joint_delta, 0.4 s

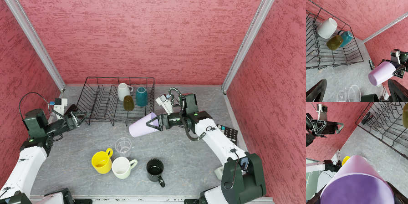R joints 17 84 65 -26 -58 7, 302 -61 231, 9 92 -38, 63 -35 -69, 84. L joints 15 63 41 -2 60 -30, 325 240 247, 67 -71 -22, -34 -55 76, 95. Camera -107 -58 879, 63 -1 -78, 0 -100 1

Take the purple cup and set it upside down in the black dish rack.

R496545500753394771459 L390435390758389225501
